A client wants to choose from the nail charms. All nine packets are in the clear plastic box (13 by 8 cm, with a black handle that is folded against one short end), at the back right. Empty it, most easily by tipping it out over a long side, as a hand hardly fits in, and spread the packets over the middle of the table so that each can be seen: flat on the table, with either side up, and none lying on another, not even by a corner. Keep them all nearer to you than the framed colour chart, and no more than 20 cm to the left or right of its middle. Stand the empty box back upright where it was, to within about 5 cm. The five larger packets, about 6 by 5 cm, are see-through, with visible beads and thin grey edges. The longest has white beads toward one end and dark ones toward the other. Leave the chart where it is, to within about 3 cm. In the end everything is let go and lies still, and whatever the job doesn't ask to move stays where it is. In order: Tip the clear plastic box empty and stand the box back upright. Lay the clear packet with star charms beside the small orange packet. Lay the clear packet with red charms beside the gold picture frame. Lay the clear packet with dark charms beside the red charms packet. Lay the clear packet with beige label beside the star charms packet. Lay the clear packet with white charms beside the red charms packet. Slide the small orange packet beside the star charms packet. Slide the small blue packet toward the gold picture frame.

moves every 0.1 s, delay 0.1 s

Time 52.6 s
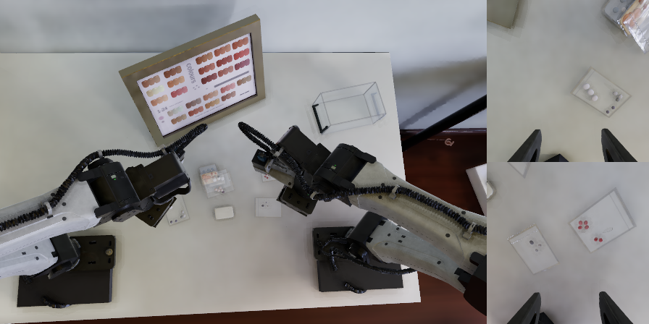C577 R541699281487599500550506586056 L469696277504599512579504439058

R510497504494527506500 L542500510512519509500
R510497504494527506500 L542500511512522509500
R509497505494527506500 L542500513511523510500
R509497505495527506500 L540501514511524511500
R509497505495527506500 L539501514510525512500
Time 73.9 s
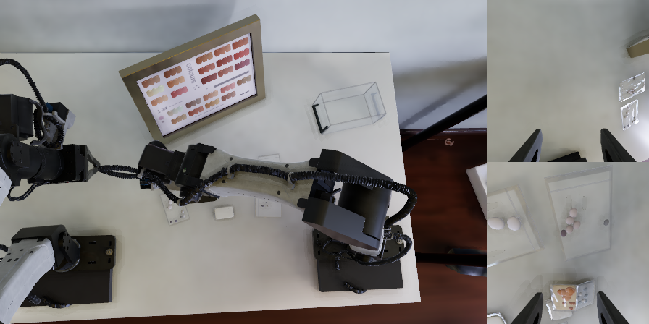C577 R491708290498598518491482598051 L434693292531594513595468501057

R508509498
R508508497
R506506498
R503503499
hold
hold
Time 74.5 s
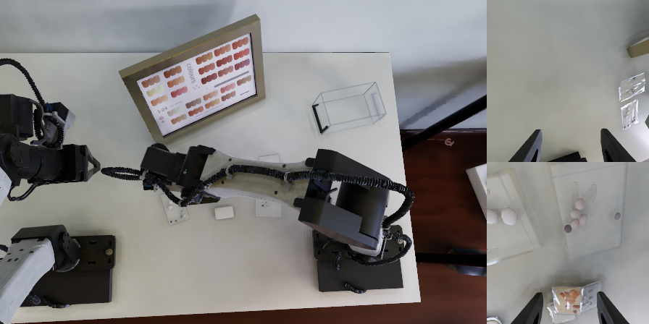C577 R493710289500598518490483598051 L434693292531594513595468501057

hold
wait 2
R500501499500500500470
R500501498500500500470
R500501498500500500484
R500501499500500501495
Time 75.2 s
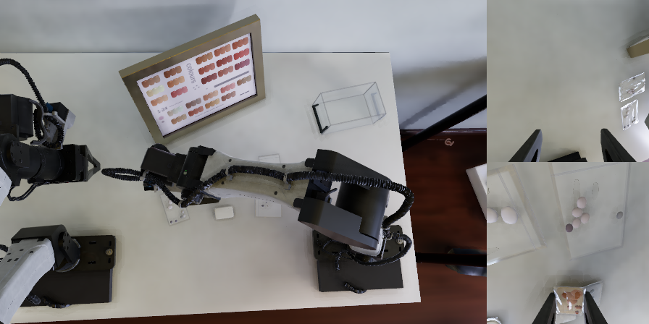C577 R493710289500598518490482598026 L434693292531594513595468501057

R500490499499500501495
R500480498498500500500
R498478489494500500506
R495476481490500500500
R493480474488500501500
R494486471487500501500
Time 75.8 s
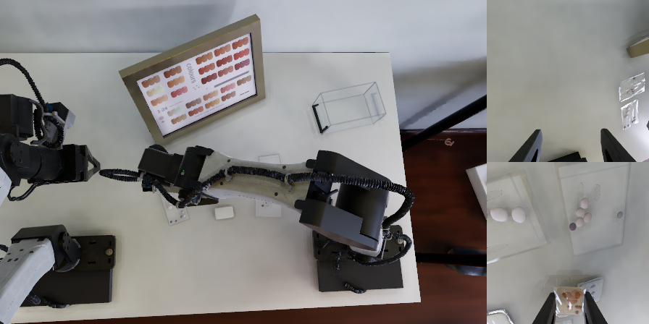C577 R493709288501599517490484598026 L434693292531594513595468501057

R497491472487500500500
R497491479489500500500
R497494486491501500500
R497497490492501501500
R498501491493500500500
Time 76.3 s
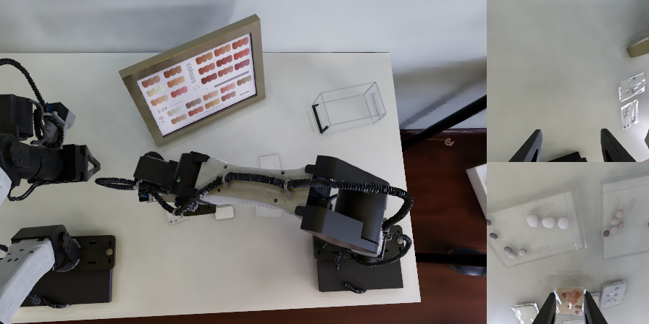C577 R492708281501600507490493599026 L434693292531594513595468501057

R498503491493500500500
R498505492493500500500
R498506492493500500500
R497505493494500501500
R497502495495500501500
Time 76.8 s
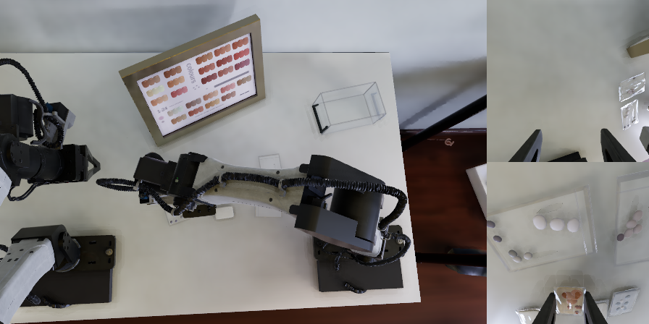C577 R492710279502600504490497599026 L434693292531594513595468501057

R497500495495500501500
R497500496496500501500
R497500496496500501500
R497499496496500501500
R497499497496500501500
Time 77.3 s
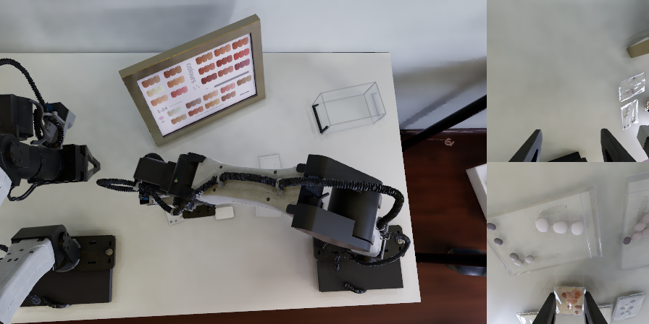C577 R492711279502600502490498599026 L434693292531594513595468501057

R497498498
R497497499
R498497500
R498497501
R500498501
